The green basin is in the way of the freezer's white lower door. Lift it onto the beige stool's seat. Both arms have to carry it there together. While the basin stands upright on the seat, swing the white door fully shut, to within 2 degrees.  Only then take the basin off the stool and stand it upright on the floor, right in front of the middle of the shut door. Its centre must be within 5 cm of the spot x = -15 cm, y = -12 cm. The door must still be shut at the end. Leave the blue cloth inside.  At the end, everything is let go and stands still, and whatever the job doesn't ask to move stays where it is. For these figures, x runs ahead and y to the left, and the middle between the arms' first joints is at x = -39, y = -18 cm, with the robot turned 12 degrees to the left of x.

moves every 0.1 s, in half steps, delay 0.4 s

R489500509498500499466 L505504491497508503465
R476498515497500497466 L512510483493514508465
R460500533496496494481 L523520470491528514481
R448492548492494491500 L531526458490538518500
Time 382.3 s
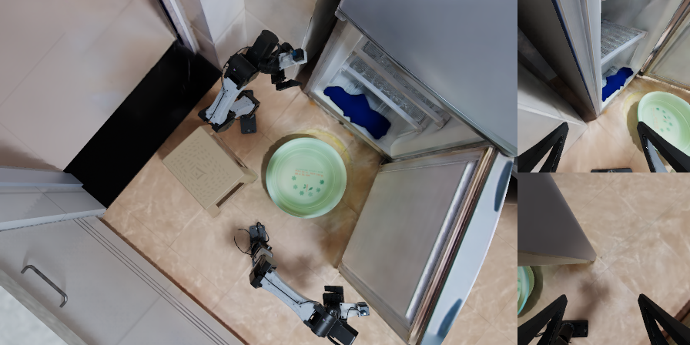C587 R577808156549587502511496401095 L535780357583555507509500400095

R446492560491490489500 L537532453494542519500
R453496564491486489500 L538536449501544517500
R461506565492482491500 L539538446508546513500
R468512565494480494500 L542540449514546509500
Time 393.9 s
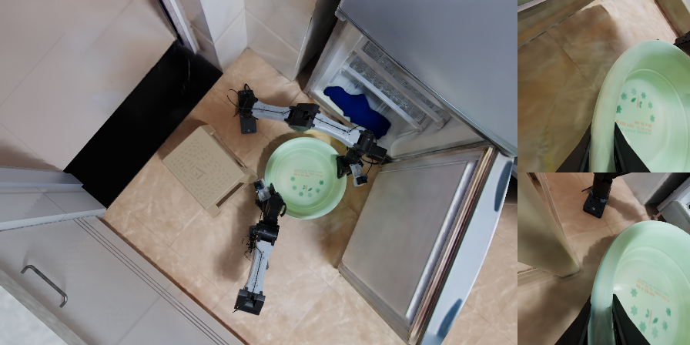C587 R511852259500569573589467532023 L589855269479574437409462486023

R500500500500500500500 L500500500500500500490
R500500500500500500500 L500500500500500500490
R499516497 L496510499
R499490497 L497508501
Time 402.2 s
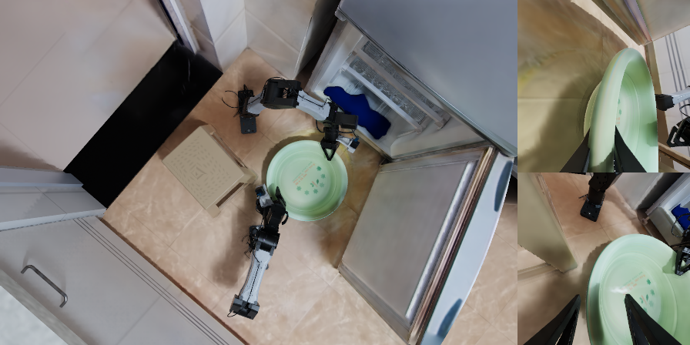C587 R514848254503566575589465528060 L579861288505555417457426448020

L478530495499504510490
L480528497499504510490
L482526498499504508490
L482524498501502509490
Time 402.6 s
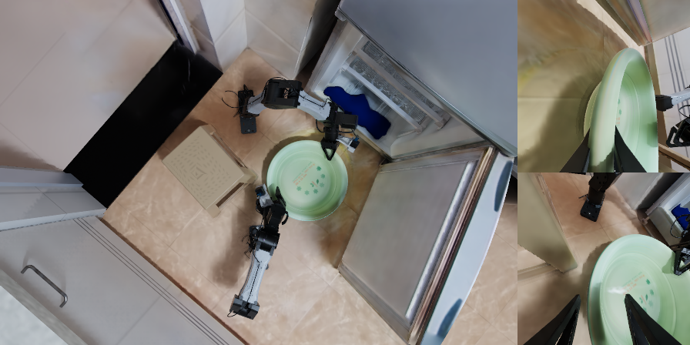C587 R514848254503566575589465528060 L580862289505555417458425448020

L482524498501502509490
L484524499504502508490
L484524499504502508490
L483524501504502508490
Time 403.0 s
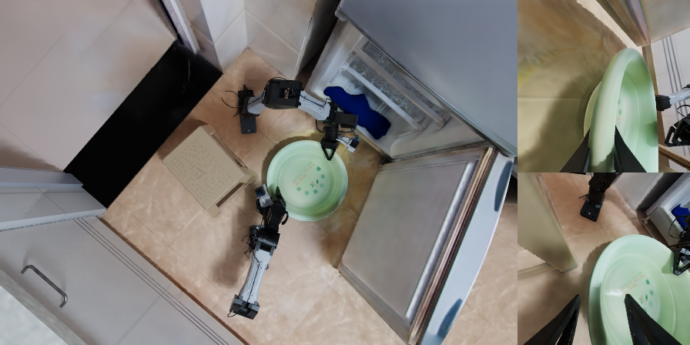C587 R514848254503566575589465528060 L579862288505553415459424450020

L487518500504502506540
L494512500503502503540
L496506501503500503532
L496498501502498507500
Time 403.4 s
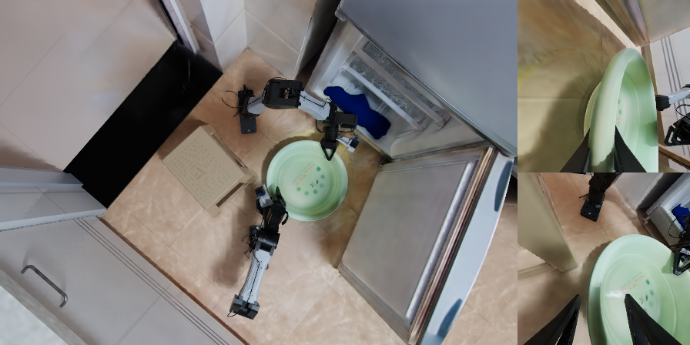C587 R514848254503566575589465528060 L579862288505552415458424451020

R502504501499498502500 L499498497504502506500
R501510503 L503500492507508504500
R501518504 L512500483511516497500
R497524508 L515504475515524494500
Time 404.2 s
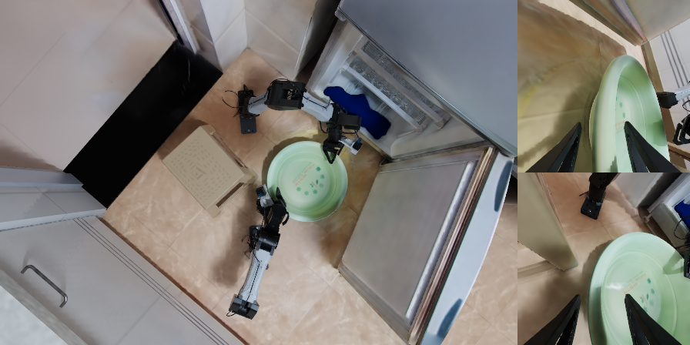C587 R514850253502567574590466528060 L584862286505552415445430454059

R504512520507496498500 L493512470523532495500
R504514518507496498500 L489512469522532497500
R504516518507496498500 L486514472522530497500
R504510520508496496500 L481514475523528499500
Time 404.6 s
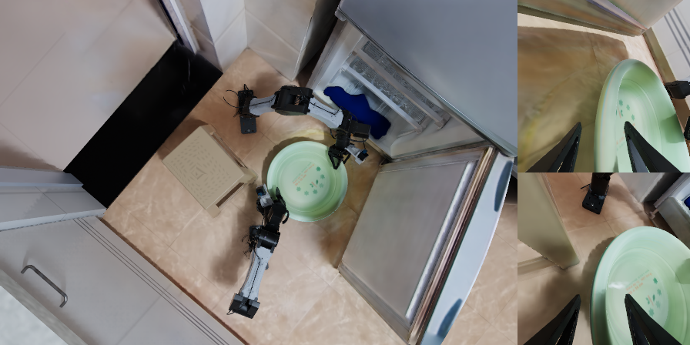C587 R514855253501568573590467529060 L590861279500557418429442460059

R503504518508496496500 L475514487520520504500
R503502518508496496500 L475512492519518506500
R503502516507496498500 L474510496518514508500
R504504514505498497500 L478510495519512506500
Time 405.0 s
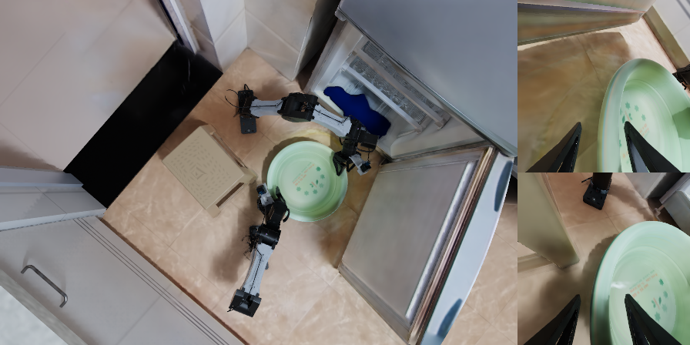C587 R514860254500569572590468531060 L594862272494563422416455470059

R502504513 L475510494518512508500
R502500513505498497500 L473508499515508511500
R502500513505498497500 L475508500515508511500
R503504511 L473510499515508511500
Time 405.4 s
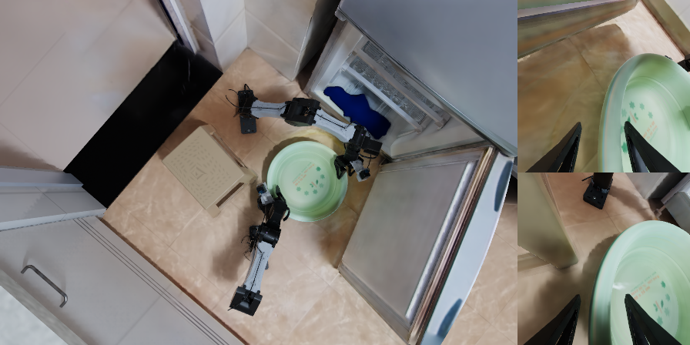C587 R514861255499568573589467531060 L595862268491567426410463477059

R501504511 L476508496515508511500
R501502511 L473508499515506513500
R501496511 L471508505513502517500
R501494511 L471508511513498519500
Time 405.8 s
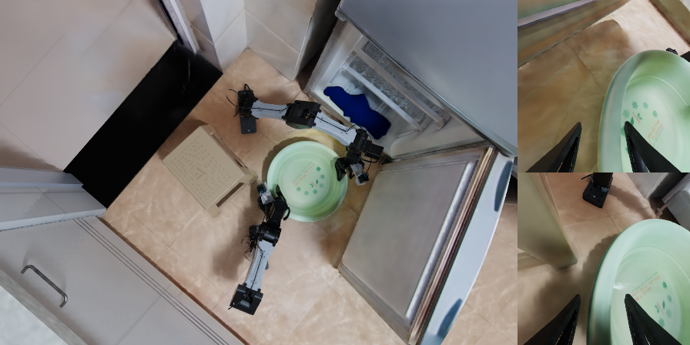C587 R515862256499568573589467531060 L595862266490569429407468482059

R501496509 L473506512511496518500
R499496508 L475506513511496518500
R500496506 L475506511511496518500
R499498504 L475504511509496518500
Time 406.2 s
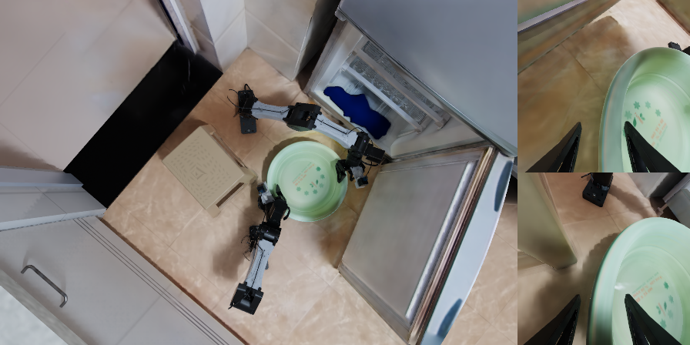C587 R515864256499568573589467531060 L595863264489571431405472486059

L478504508508496515500
L481504506506498513500
L487502502503498509500
L493500502
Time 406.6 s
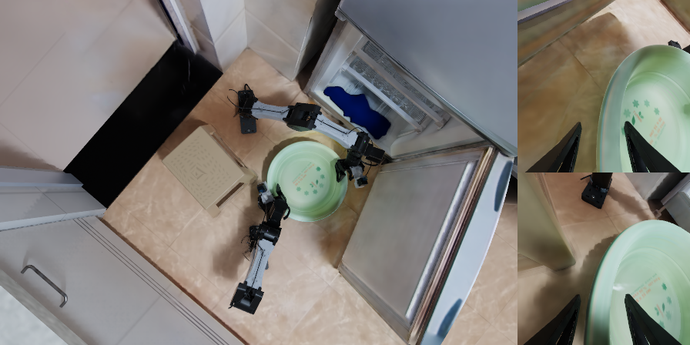C587 R515863257500567574589466531060 L594863265488572432406470485059

hold
hold
hold
hold
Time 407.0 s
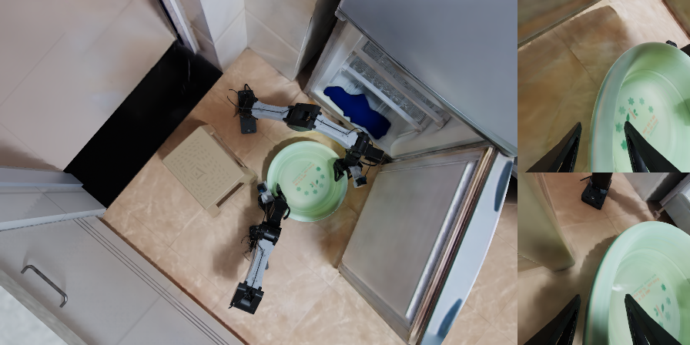C587 R515863257500566575589466531060 L592863266485574434408466483059

R500500500499500502460 L503500499499500497460
R500500500499500502460 L504502499499500497460
R500500500500500500460 L504502499499500497460
R502500501500500500475 L499500497497504497475
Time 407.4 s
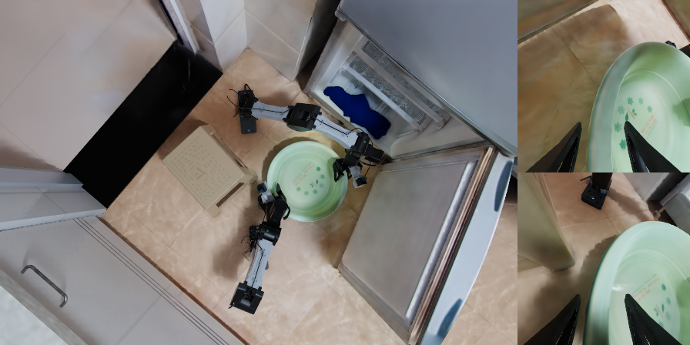C587 R515863257500567575589466531060 L592863266484574434408465483059

R503500499500500500475 L499500497497506497476
R501500498500500500475 L497500495495506496476
L497500495495506496490
L497500495497506497490
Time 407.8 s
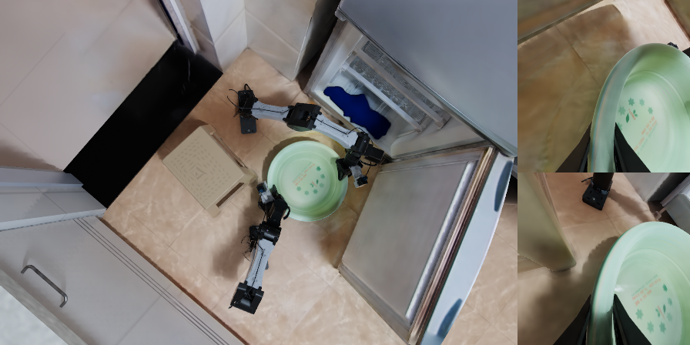C587 R515863257499566575589466531026 L592864266485574435409464480025

R496484499 L493484496497506497490
R492468499 L489470496497506497490
R486442497500498500490 L484442497497504497490
R482416496500496500490 L477414501497504497490
R478398497500494500490 L473392506497500495490
R478390497503492499490 L472374508499498489490
R478386495504488495490 L472364514500494487490
R482386492506486494490 L473360518501492485490
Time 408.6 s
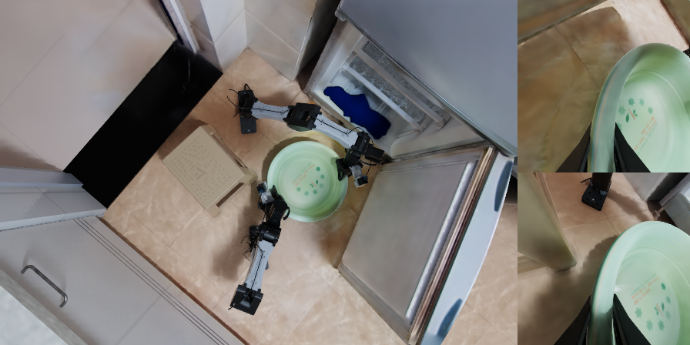C587 R515861256500567574589467531025 L592863266484573434410462480025

R482386490506484496490 L472362520501490485490
R481388487506482496490 L470364521502488488490
R477386486505480497490 L467366523502486488490
R477390486506478496490 L466368527502486488490
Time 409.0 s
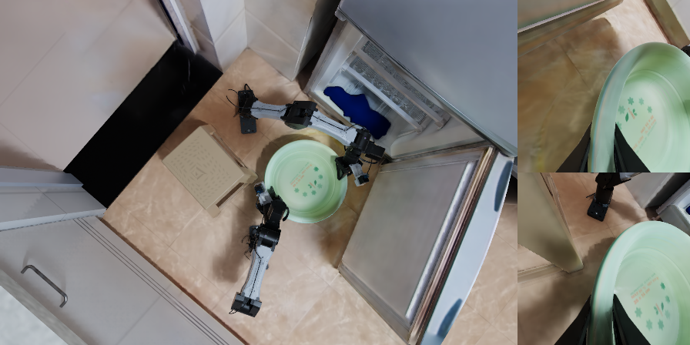C587 R511847255496569572589470534025 L588851267483571432411459479024

R473392485507476498490 L461372529502484488490
R472396484507476498490 L459374528502484488490
R466398482507474498490 L453378528504482489490
R461400483507474498490 L446378528504482489490
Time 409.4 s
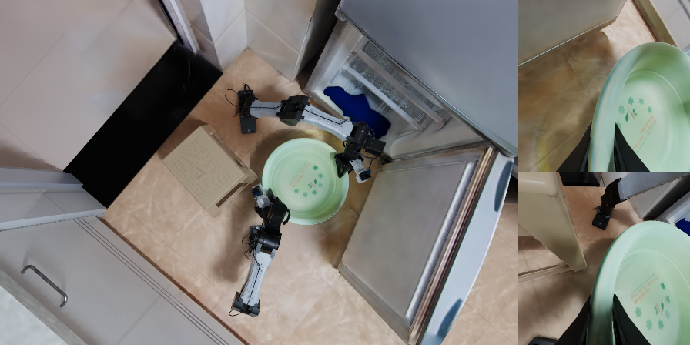C587 R509832253492570571587470539025 L585837269487570430413459474024

R455404483507476498490 L440382528504482489490
R453408484507476498490 L434386527504484487490
R446414484507478498490 L427394524504484489490
R442420483507480498490 L422400520504484489490
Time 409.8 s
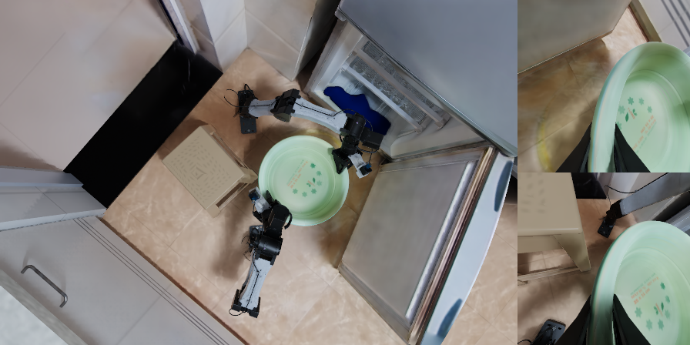C587 R507820250487570570584471545025 L582825272492570429415458468024

R436430483507482498490 L417412516504486489490
R431436485506482500490 L413422515503488491490
R430444489506484500490 L413434513501490490490
R431450492506486502490 L416442512501492490490
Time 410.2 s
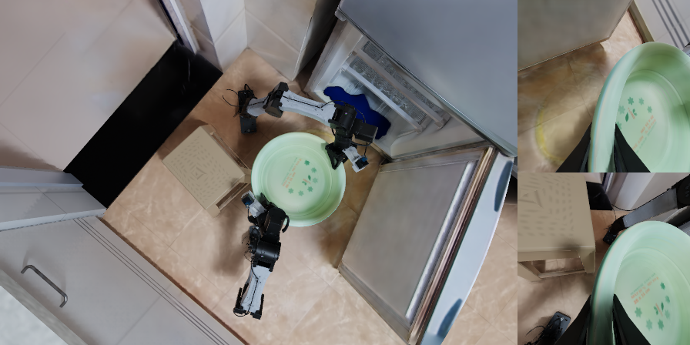C587 R500806248481570569579470553025 L573810276499571429418459460024

R430460494506488502490 L418452511501494490490
R431462498506492502490 L422458508501494490490
R429470504506494502490 L420464507500496487490
R426472507508496503490 L420466507500496487490
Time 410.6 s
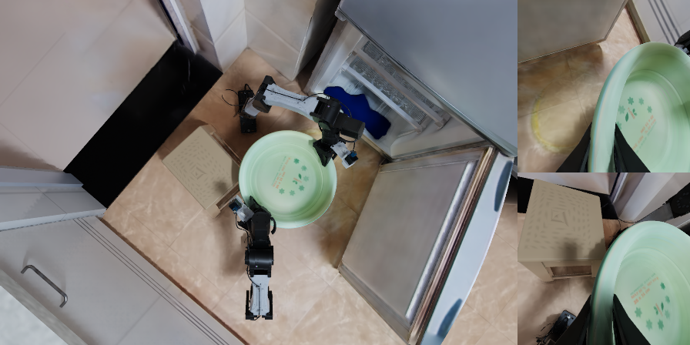C587 R491798245477569568575468558025 L561801278504572431421460454024

R422474514509498503490 L418470504499498485490
R415474520511502506490 L417470502499498483490
R410474525513504506490 L415474501497500484490
R408472530513506506490 L416474499497502482490
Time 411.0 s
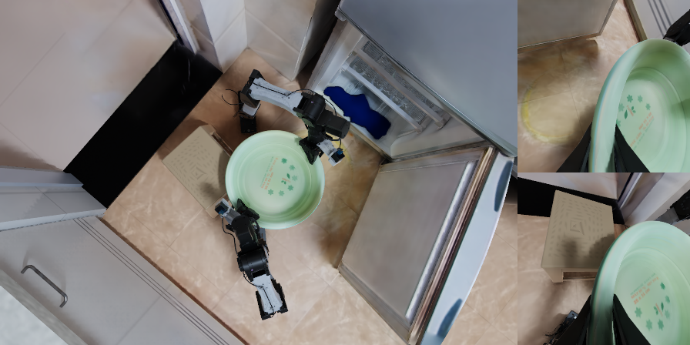C587 R482795243474570567572468561025 L550798279504573432423459452024

R406468534516508509490 L419474496495504484490
R406462536517510512490 L420472494493504483490
R404462535516510514490 L423474491492504485490
R404456535518510516490 L423476491490504486490
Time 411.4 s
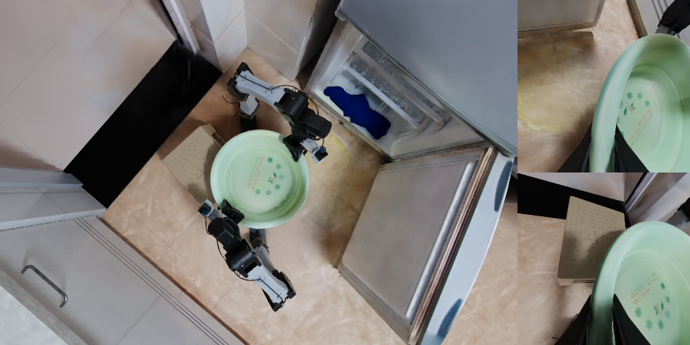C587 R468796242475572564568466565025 L535797281504575434423460449023

R408456537518510516490 L427476490490504486490
R410454537518510516490 L430476489487506487490
R413452539516510516490 L434474489487506487490
R413450539515510518490 L434476489487504487490
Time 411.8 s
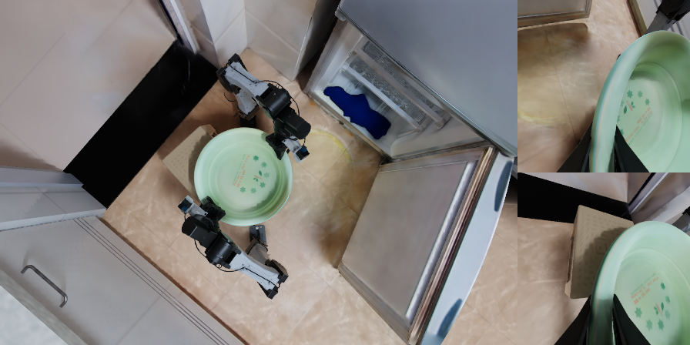C587 R453798244478573565568464563025 L520796283504577436421463450023

R417452535516508516490 L436476489485504487490
R422454533514508515490 L441476487485502487490
R429458531512508515490 L448478485483502488490
R434458527512508515490 L452476486481500487490
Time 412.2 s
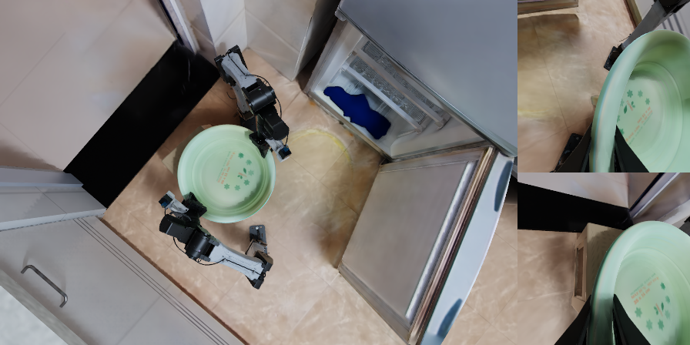C587 R437798248480572567570463561025 L506796284502578437419464453023

R458458518512506515490 L475476481481500487490
R465462516512504515490 L481482481481498487490
R470466513512504515490 L484486480479498487490
R463468515512504515490 L479490482480498489490
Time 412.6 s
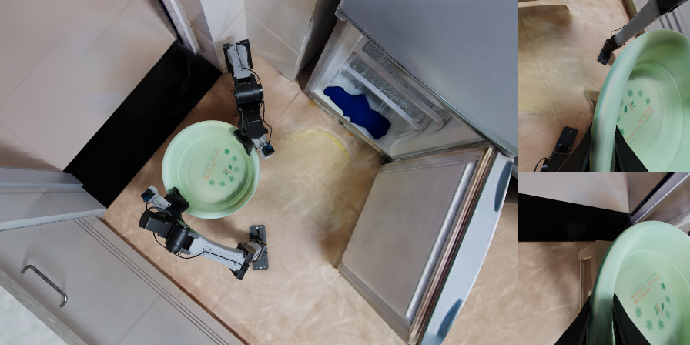C587 R425799252482571568572463559025 L495796286500579438418465455023

R473462516514506515490 L489484482480498489490
R482464515513506517490 L499486478480500489490
R491474514514506515490 L505492478481500487490
R491480514513506513490 L505496478481500487490
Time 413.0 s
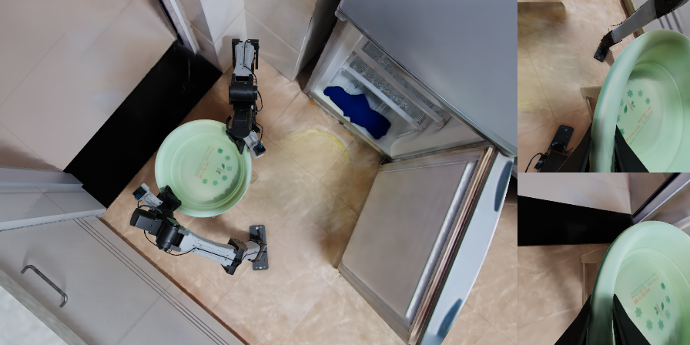C587 R418800253483572568572462558025 L488798287500578438417465456023

R491484514513506513490 L508496477482500485490
R493486515511506510490 L509494478484502484490
R497492514510506508490 L511496478484502484490
R498498512511506506490 L513500479485502482490
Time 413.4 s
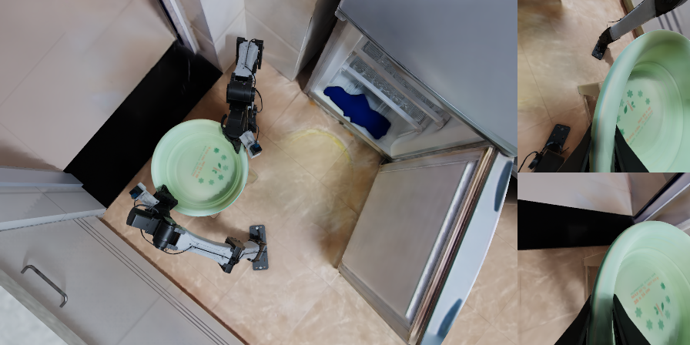C587 R414801254481571568573464558025 L484800287499578437418463456023

R497502514509506505490 L513502479485502482490
R497500514509506505490 L513500479485504480490
R497498514508506503490 L513498479488506479490
R497498516508506503490 L513498481491506478490
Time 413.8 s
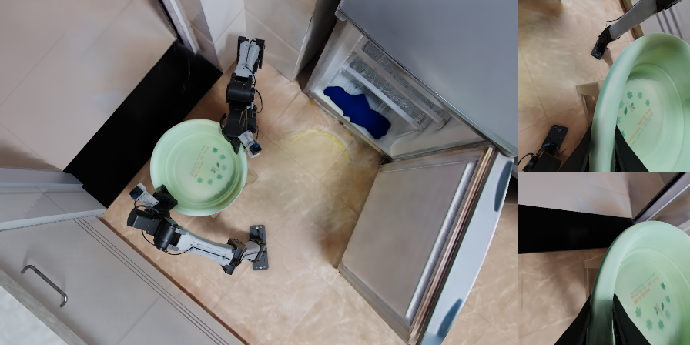C587 R413801254479569569574465557025 L484801287498577436419462456023

R497498516506506502490 L513498481491506478490
R497498516506506502490 L513498481491506478490
R497498514506506502490 L513498481491506478490
R497498514506506502490 L513498481491506478490
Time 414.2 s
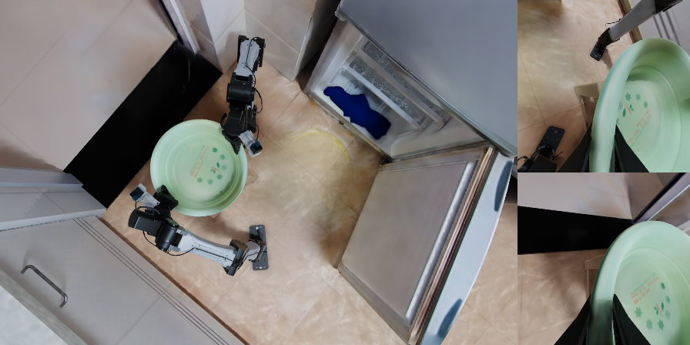C587 R413802254479568570574465557025 L484802287498576435421459455023

R497498514506506502490 L513498481491506478490
R497498516506506502536 L513498481491506478538
R497498514506506502536 L513498481491506478538
R499500515506506502530 L514498484492504480530
R501502511504506499500 L521488488489492490500
R502500507504504499500 L520484492489488496500
R503496505 L516488497492488499500
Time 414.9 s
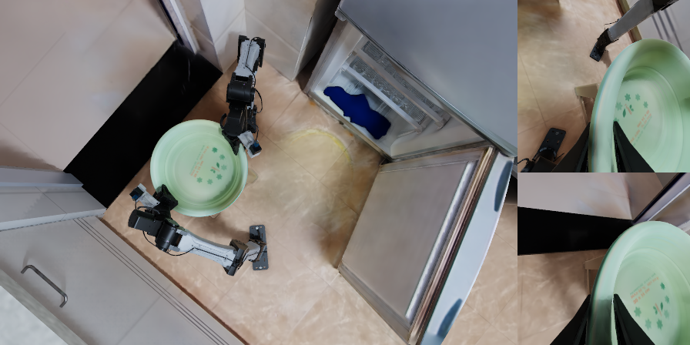C587 R413801254478568570575465557044 L483802286498576435417462459044

R503496503 L511492499495490503500
R504498501 L506496502499494504500
hold
R503488486497498501500
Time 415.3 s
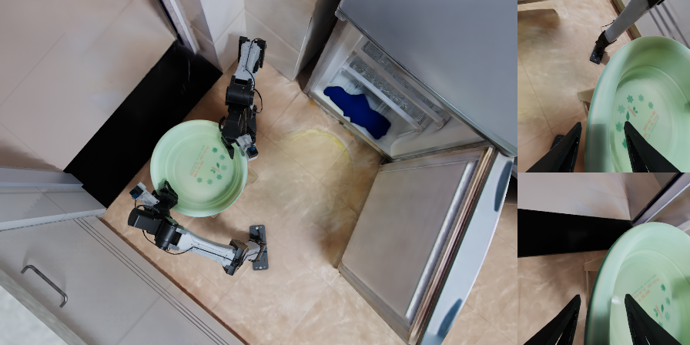C587 R413802255479567571575465556059 L484803284502574433413468462059

R503476473495494503500
R512464451488482504500
R519458430481472506500
R539464420473462506500 L494504506503500505500
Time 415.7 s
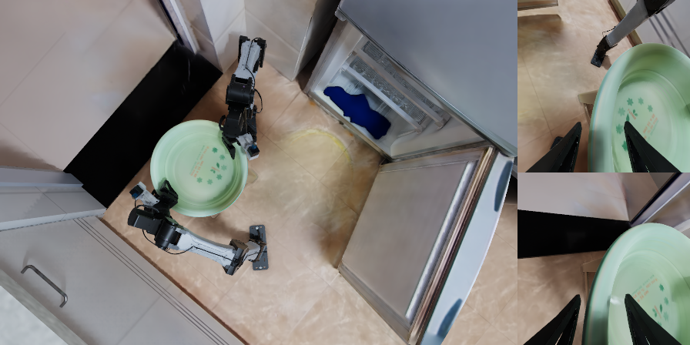C587 R413802256480566572576464554059 L485801284503573431414467461059

R559452418472458508500 L491504509503500509500
R580446430473460510500 L485508514505498516500
R590452444476464509500 L481510519508498522500
R592470457479470506500 L479512525511496525500
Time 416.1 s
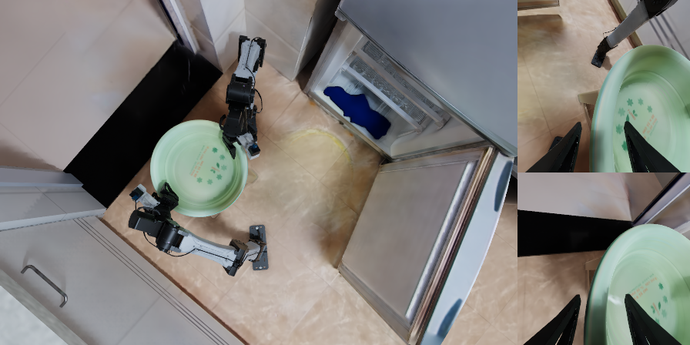C587 R414799252476569568574467559059 L485801284503573431415466460059

R587486461480472502500 L478514527512496527500
R582496464483474501500 L477514526511496529500
R580494468486476504500 L474512527511496529500
R582494470490480505500 L472512527511496529500
